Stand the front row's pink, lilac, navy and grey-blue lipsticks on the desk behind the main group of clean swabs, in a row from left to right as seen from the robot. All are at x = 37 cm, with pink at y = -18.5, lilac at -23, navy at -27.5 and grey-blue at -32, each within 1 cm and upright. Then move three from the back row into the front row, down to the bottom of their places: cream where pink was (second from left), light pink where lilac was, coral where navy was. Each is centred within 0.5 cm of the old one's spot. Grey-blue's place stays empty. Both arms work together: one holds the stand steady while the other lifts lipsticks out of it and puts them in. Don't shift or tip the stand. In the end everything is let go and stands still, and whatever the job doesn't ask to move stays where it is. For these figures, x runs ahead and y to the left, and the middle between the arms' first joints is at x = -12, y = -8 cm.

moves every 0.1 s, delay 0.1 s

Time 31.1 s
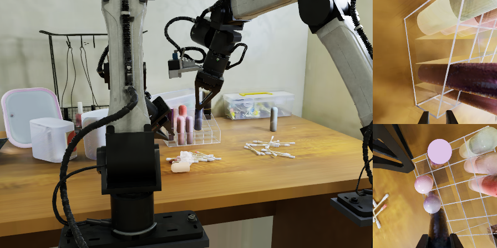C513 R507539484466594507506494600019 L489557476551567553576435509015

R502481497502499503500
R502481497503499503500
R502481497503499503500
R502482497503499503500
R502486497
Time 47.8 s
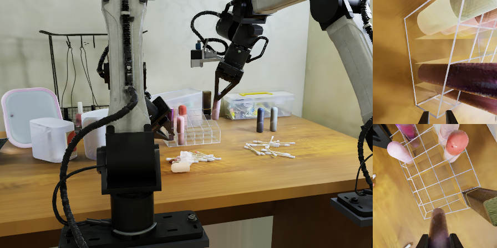C513 R522534492460592507514498599019 L489557476551567553575435510015

R530498515499503501500
R526499517499503501500
R529500524500503502500
R523504520499503501500
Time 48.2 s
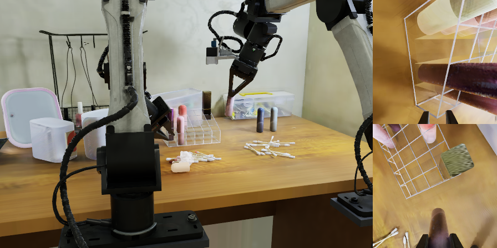C513 R531532499459591511518497598019 L489557476551567553575435510015

R525518521497504500500
R523528519495504499500
R520529519495503500500
R517531516495503499500
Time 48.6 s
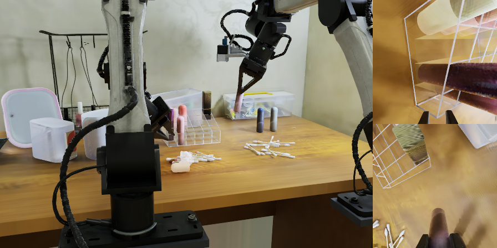C513 R538533506459590514523496597019 L489557476551567553575435510015

R512530512495502499500
R506529507495500499500
R503526506496500500500
R504524504497500500500
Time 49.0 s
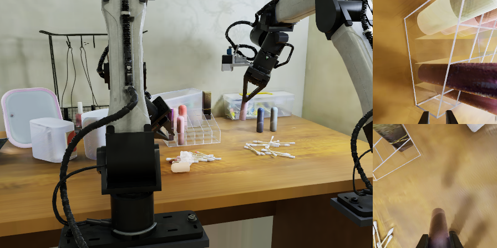C513 R542540509460591511524499597019 L489557476551567553575435510015

R504522504
R503523504
R503523503
R503525502497501500500
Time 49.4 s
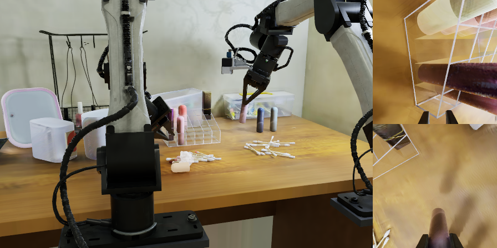C513 R542542510460591511524499597019 L489557476551567553575435510015

R503526502497501500500
R504527501497501500500
R504528501496501500500
R504525501497501500500
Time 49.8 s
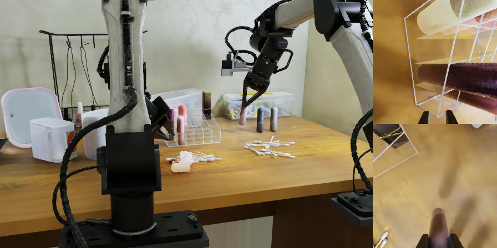C513 R542543510460591511524499597019 L489557476551567553575435510015

R503522502497501500500
R504521501497501500500
R504520501497501500500
R504520501497501500500
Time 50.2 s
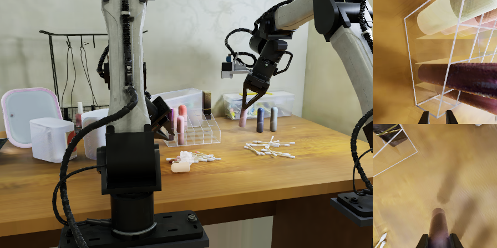C513 R542544510460591511524499597019 L489557476551567553575435510015

R504520501497501500500
R503518500497501500500
R502511500
R500503500
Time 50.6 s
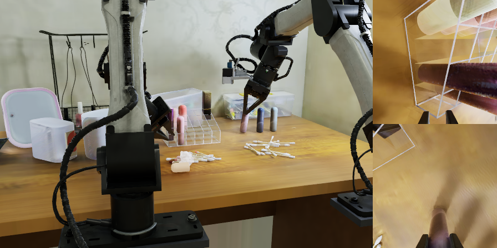C513 R543549510460591509525501597019 L489557476551567553575435510015

hold
hold
hold
R500500499499500500514
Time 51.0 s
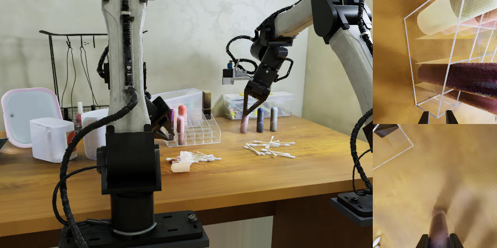C513 R543549510460591509525501597019 L489557476551567553575435510015

R500500499499500500513
R500500499499500500509
hold
hold
